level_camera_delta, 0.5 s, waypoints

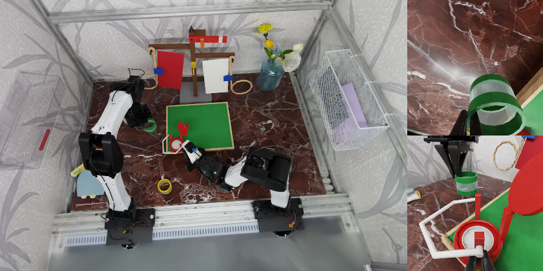R -96 877 383, -70 16 69, 70 -1 71, 8. L -272 851 484, 0 100 0, 87 0 50, 6. Camera 987, -1 89 45, 100 1 0

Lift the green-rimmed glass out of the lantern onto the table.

R499500498500500500492 L461563522501513500494
